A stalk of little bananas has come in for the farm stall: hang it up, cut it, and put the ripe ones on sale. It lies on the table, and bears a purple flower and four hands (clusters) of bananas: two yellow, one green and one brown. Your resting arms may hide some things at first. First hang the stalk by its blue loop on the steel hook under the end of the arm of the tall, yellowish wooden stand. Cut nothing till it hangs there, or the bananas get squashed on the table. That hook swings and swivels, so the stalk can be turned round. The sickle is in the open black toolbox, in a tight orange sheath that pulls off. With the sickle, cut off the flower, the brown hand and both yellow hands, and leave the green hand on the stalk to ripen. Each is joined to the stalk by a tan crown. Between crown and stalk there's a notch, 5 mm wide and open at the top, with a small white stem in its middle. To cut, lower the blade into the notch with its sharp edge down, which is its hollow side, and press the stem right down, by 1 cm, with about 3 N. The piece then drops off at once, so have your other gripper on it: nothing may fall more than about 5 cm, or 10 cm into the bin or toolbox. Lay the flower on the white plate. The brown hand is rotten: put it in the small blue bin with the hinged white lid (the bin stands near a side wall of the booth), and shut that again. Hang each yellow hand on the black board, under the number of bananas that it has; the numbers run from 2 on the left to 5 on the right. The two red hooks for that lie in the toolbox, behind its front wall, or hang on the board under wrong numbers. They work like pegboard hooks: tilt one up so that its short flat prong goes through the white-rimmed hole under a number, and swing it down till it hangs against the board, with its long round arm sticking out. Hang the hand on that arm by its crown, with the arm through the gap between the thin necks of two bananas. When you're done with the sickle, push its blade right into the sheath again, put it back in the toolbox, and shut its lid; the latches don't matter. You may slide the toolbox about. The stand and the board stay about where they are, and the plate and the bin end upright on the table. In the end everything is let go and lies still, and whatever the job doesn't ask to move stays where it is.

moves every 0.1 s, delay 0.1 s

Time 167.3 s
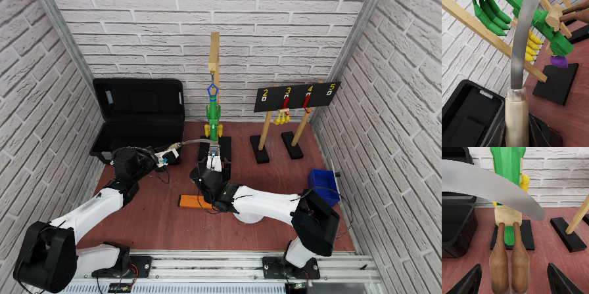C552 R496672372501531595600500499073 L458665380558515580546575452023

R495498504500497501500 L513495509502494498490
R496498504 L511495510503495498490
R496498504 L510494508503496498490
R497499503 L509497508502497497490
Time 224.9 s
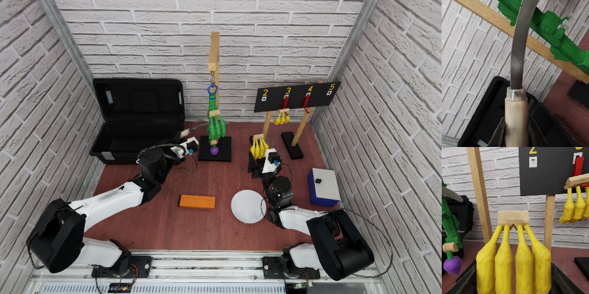C552 R541667379478487597597507523074 L464654388526501597550586486022

R527495498503497501500 L486499495501501497490
R524494497503496500500 L487502494501502497490
R526494497503496500500 L487505494500502497490
R535493497503497499500 L483506493
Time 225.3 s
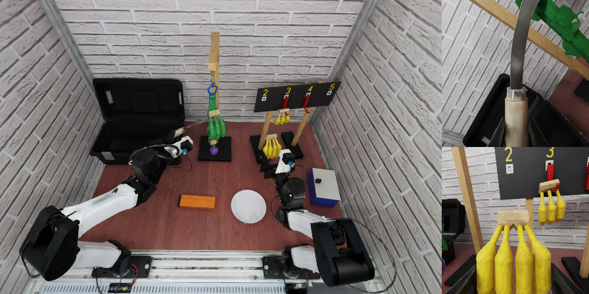C552 R553666379480485597598507521074 L459652387525499597551585488022

R526494497503497500500 L487504494
R522493499503496499500 L487503494500502498490
R524492502503496498500 L487505493499502498490
R534490505503498498500 L484507493
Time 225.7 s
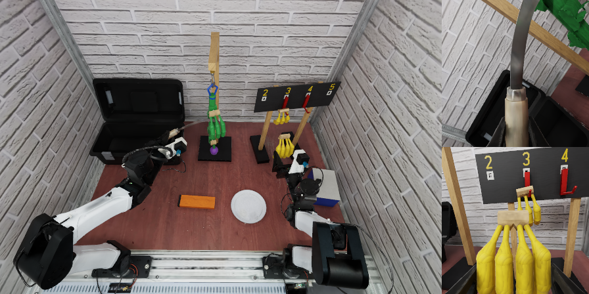C552 R565664378482483597598507519074 L454652385525498597552585489022

R527490507503498498500 L488507494499502498490
R523487514504497498500 L488506494499502498490
R524486519504497497500 L487508494498502498490
R532487524504499496500 L483508493498502498490
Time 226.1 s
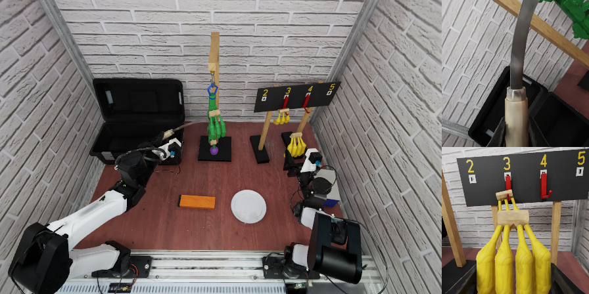C552 R576663380484483597598507517074 L450651383525498597551585489022

R527488519504500497500 L487507494499502498490
R523491522504499497500 L484507492499503498490
R523494527504499497500 L480508490498503498490
R528496534504500497500 L473508488498503498490
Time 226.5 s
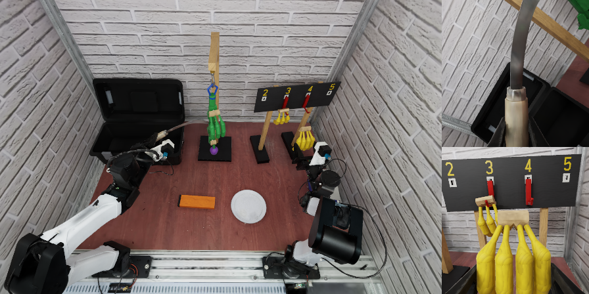C552 R584661387485481597599504516074 L444651381524498597552585489022

R525497527503501497500 L481507490499503498490
R514497515503500498500 L479509490498504498490
R506496506503500498500 L474512489497505498490
R504497503 L474511489497504498490
